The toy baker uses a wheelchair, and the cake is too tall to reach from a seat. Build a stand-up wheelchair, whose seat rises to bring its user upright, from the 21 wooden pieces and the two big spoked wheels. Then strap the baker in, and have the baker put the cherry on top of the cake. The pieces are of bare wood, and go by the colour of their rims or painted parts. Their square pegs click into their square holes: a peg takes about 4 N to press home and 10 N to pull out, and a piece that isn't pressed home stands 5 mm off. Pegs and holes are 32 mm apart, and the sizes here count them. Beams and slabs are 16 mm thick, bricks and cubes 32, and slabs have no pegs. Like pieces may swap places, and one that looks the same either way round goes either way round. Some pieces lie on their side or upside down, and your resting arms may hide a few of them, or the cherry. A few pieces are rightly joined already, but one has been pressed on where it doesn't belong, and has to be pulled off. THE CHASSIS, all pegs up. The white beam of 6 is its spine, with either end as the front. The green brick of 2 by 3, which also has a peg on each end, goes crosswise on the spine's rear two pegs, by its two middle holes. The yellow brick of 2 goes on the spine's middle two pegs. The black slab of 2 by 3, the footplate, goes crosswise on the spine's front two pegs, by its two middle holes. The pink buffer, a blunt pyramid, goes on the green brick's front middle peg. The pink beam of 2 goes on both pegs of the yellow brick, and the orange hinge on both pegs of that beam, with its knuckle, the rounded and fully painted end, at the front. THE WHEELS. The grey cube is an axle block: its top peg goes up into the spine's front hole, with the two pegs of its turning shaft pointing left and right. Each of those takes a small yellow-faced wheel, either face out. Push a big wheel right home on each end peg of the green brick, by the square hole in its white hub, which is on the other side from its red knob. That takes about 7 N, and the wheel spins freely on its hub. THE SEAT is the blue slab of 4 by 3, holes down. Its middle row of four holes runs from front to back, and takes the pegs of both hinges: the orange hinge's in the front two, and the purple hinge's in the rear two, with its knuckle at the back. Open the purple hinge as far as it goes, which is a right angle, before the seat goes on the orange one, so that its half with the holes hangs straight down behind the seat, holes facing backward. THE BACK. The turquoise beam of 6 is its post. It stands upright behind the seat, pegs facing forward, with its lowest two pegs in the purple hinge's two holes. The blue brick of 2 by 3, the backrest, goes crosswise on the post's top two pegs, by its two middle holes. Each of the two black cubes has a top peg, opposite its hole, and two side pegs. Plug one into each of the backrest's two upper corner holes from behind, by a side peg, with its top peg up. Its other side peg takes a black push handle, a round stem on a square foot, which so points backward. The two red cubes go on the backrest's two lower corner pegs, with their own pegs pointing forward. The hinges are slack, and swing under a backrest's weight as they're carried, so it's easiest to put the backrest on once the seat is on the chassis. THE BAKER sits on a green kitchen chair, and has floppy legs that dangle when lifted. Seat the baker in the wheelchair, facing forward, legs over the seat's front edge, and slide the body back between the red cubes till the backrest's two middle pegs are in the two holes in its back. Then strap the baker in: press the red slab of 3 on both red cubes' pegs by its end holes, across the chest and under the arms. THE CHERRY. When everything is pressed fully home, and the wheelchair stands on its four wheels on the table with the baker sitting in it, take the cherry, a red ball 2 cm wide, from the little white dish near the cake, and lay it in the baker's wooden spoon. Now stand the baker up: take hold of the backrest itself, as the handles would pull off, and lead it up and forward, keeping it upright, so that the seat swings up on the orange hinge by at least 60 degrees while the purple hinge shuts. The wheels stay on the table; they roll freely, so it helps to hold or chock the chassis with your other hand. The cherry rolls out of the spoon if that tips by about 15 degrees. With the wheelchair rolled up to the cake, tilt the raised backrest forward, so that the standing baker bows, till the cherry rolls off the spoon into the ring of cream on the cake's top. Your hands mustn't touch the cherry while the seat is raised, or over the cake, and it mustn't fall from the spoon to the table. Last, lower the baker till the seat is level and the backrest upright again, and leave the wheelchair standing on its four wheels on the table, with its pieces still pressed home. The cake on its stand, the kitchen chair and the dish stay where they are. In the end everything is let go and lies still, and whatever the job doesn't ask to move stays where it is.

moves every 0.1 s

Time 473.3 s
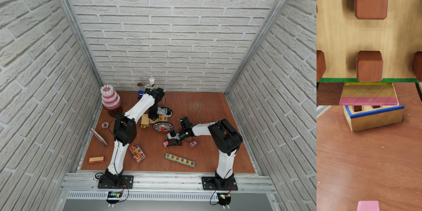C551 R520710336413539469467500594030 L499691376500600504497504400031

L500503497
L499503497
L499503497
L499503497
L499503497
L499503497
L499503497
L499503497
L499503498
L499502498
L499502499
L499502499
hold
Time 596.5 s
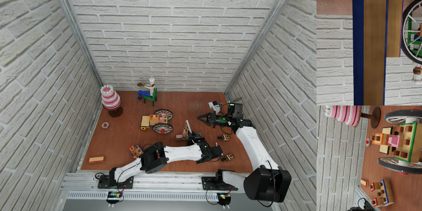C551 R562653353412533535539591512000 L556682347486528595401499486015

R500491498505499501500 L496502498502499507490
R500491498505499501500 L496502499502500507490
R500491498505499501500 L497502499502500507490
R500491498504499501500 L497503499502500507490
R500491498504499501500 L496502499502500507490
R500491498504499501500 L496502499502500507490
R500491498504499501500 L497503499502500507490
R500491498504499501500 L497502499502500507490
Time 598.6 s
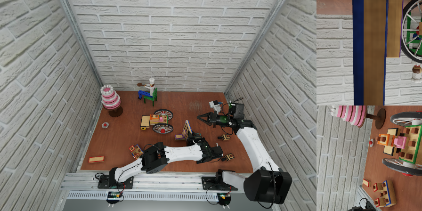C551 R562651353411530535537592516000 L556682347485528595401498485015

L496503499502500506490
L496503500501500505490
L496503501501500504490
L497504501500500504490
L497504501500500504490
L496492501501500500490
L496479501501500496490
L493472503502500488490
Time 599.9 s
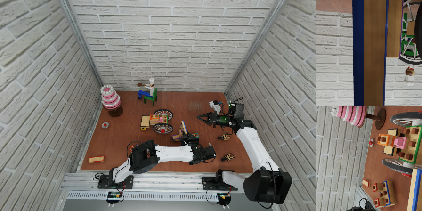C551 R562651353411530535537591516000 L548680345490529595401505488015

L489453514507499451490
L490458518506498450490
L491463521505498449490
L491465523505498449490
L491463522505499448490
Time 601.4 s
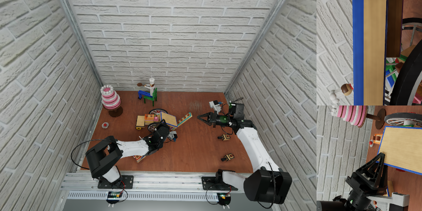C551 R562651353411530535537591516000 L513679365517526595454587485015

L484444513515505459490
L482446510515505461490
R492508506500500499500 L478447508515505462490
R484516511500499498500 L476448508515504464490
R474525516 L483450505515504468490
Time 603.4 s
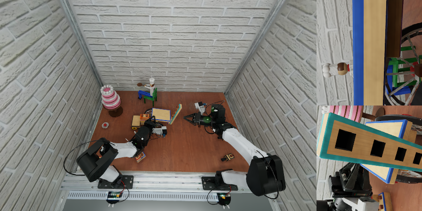C551 R545663359411529534536591518000 L500676369530510595488599494016

R498506503 L496472501509500485490
R498506503 L496472500509500486490
R498506503 L496472500509500486490
R498506503 L496472501508500486490
R499506502 L496472501508500486490
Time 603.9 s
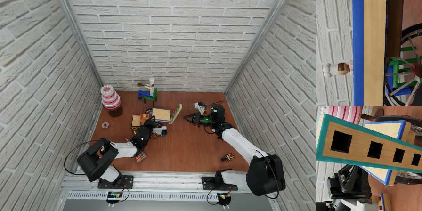C551 R545663360411530535537591518000 L500676369530509595488599494016

R500504502 L496472501508500486490
R500502501 L496472501508500486490
L496472501508500486490
L496472501508500486490
L496473500508500487490
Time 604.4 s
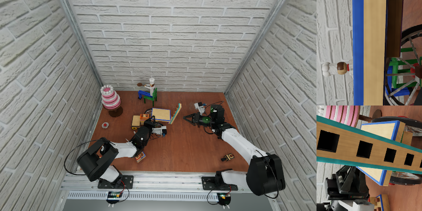C551 R545664360412530536538591517000 L499676369530509595492599493016

L497473500509500489490
L499473500509500491490
L500473499509500492490
L501473499509500492490
L501473499509500492490
L501473499509500492490
L501473499509500492490
L501473499509500492490
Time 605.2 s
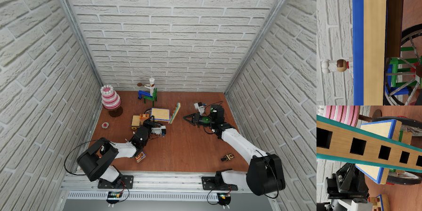C551 R545664360412530536538591517000 L498676369529508595493600493016

L501474500508500492490
L501474500508501492490
L501476500508501493490
L501476500507501494490
L501477500507500494490
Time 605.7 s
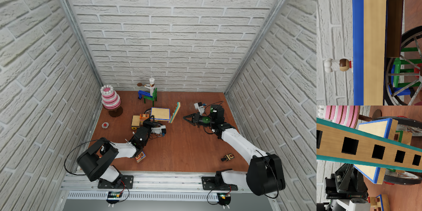C551 R545664360412530536538591517000 L498675369530507595495600495016

L501478500507500494490
L501479500507500494490
L501479500507500494490
L501479500507500494490
L501480500506501495490
L501481500506501495490
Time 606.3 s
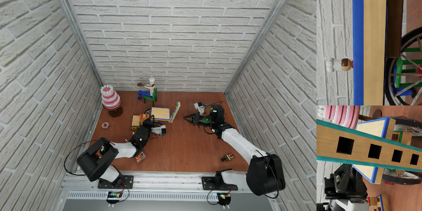C551 R545664360412530536538591517000 L498674369530506595496600495016

L501481500506500495490
L501481500506500495490
L501481500506500495490
L501481500506500495490
L501481500506501495490
L501481500506501495490
L501481500506500495490
L501481500506500495490
R500500511502497502500 L494472500506500495490
R500500522505495503500 L487463500507500494490
R497497528511491504500 L477463501508500494490
R496486530519489504500 L473470501507501494490
R491475522527488503500 L476485500505502496490
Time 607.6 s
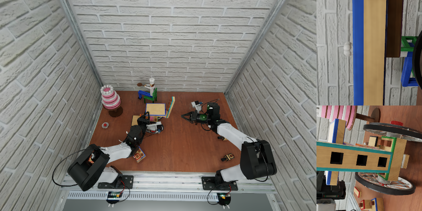C551 R543669368409528531535591521000 L489666371526499597501600501016

R488471515531487502500 L481494498504504497490
R486472508532488501500 L488494497504505497490
R485474507531488501500 L490489497506505496490
R482476505531488500500 L494483497508505495490
R482477505531488500500 L495480498509504495490
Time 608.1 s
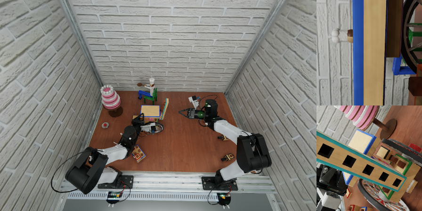C551 R539665372406519527531579552000 L482671371526503597500600497016

R483477505531489500500 L499478498509504495490
R484478504531490501500 L502477498509503495490
R486478504531490501500 L503477498509503495490
R487478503531490501500 L503478498508503496490
R489477503531491501500 L503479498508503496490
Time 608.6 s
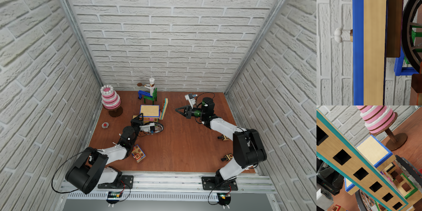C551 R533661373403512522524558578000 L481670371527501596501600499016

R489477502531491501500 L503480498507502496490
R489479502531491502500 L502480498507502496490
R490481502530491502500 L502480498507502496490
R491484501530490502500 L502480498507502497490
R493485500530490502500 L502480498507502497490
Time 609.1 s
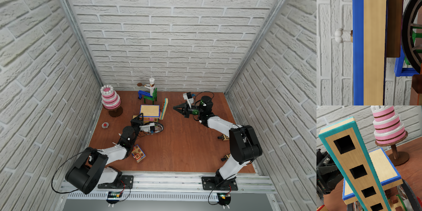C551 R530658374401506516517533593000 L481670371527501596502600499016

R493485499529490502500 L502481498507502497490
R493487498529490502500 L502482499507502497490
R482488498523492502500 L502482499507502497490
R472490499518494502500 L502482499507502497490
R473491499512496501500 L502482499507501497490
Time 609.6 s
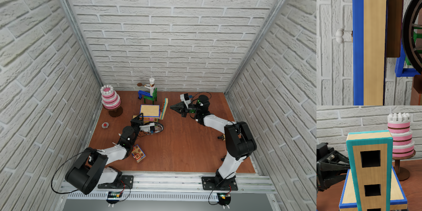C551 R523656373400501505505505600000 L481669371528500596502600500016

R481492502507498501500 L502482499507501497490
R490493506504501500500 L501484499506501497490
R492494509503502500500 L502486499505501498490
R491496508 L502487499505501498490
R491498507 L502486499505501498490
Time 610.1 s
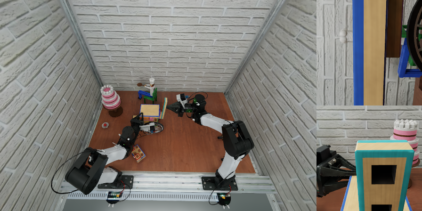C551 R518654373400500503503499600000 L481668371528498596503600501016

R493499506 L502487499505501498490
R494500506 L502486499505502498490
R495500506 L502487499505502498490
R496500505 L503486498505502498490
R502500505 L504487498505502498490
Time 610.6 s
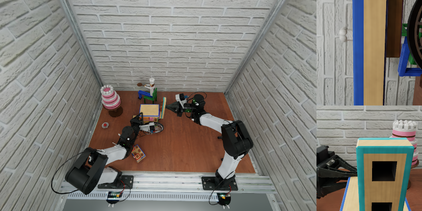C551 R517654373400500503503498600000 L481668371527498596503600501016

R506500504 L504487498505502498490
R518504504 L503486498505502498490
R530509504498501497500 L503486498505502498490
R533522503498501494500 L503487498505502498490
R530530500499500492500 L503487498505502498490
R522531495500499492500 L503487498505502498490
R519533493500498491500 L503487498505501498490
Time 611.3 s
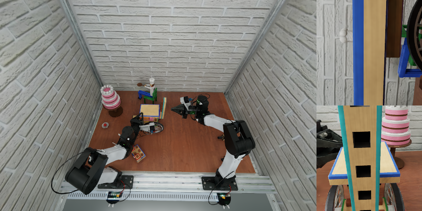C551 R527663375400506507507500600000 L481668371528498596503600501016

R517532493500498491500 L503487498505501498490
R516529495500498492500 L502487498505501498490
R515526496499499493500 L501487499505501498490
R513523496498499494500 L501487499505501498490
R511521496498499495500 L502487499505501498490
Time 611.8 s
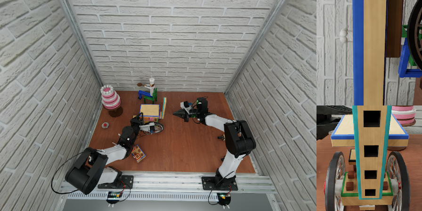C551 R531674374401516506505497600000 L481668371528498596503600501016

R510519497497499496500 L503487498505501498490
R508514499497499497500 L502487498505501498490
R508513499496500498500 L502487499505501498490
R507511500496500498500 L501487499505501498490
R508511500497500498500 L502487499505501498490
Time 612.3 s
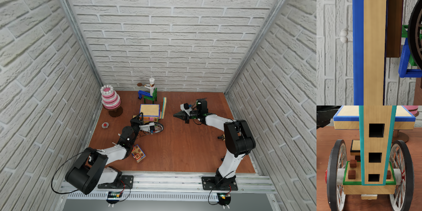C551 R532678373402519505504497600000 L481668371528498596503600501016

R508513500496500498500 L503488498504501498490
R508514501496500497500 L503488498504501498490
R507511501496500498500 L502488499504501498490
R506507501497500498500 L501488499504501498490
R506502502 L501488499504501498490
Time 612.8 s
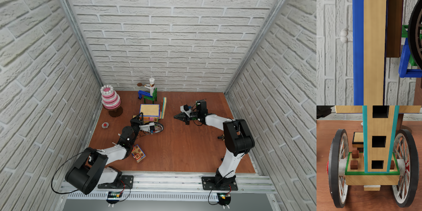C551 R533682372402521504503498600000 L481668371528498596503600501016

R505500503 L502488499504501498490
R505499504 L503488498504501498490
R505499504 L503488498504501498490
R505498504 L502488499504501498490
R505498504 L501488499504501498490
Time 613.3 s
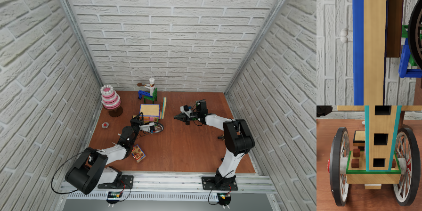C551 R533682372402522504503498600000 L481668371528498596503600501016

R505498504 L501488499504501498490
R505498504 L502488499504501498490
R504498504 L503488498504501498490
R504499504 L503488499504501498490
R502500501 L502488499504501498490
L501488499504501498490
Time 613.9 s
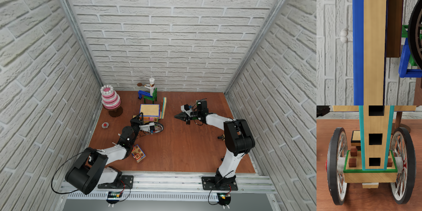C551 R534682373403522504504498600000 L481668371528498596503600501016

L502488499504501498490
L503488499504501498490
L503488499504501498490
L502488499504501498490
L501487499505501498490
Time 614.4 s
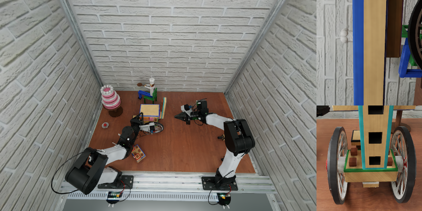C551 R535682373403522504504499600000 L481668371528498596503600501016

L502488499504501498490
L503488498504501498490
L503488498504501498490
L502488499504501498490
L501488499505501498490
L501488499504501498490
L502488499504501498490
L503488499504501498490
L503488499504501498490
L502488499504501498490
L502488499504501498490
L502488499504501498490
L502488499504501498490
L502488499504501498490
L502492498504501499490
L502496498504501499490
L502499498504501500490
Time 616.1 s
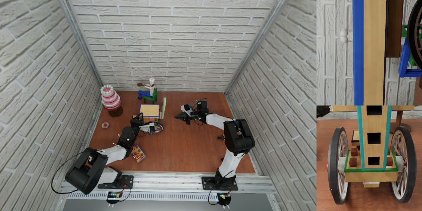C551 R535682373403522504504500600000 L481669370528498596503600501016

L502501499504501500490
L502500500504501500490
L502498500505501500490
L502497499505502500490
L502496499505502500490
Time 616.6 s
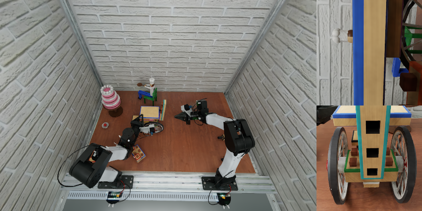C551 R535682373403522504504500600000 L481673370528499596502600500016

L502494499505501500490
L502492500505501500490
L501491500505501500490
L501491500504501500490
L501492500504501500490
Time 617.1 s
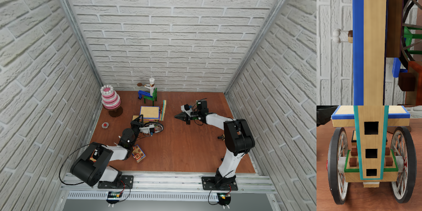C551 R535682373403522504504500600000 L481673370529498596503600501016

L502493500504501500490
L502493500504501500490
L502493500504501500490
L502493500504501501490
L502493500503501501490
L501494500
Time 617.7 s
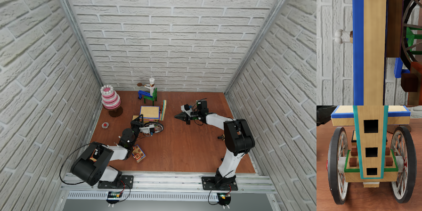C551 R535682373403522504504500600000 L481673370529497596502600502016

L501495500
L501495500
L501495500
L501495500
L501495500
L501495500
L501495500
L501495500
L501495500
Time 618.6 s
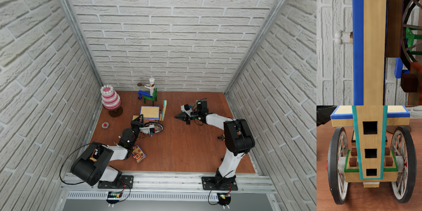C551 R535682373403522504504500600000 L481673370529497596501600503016

L500495500
L500495500
L500495500
L500496501
L500496501
L500495501
L500496501
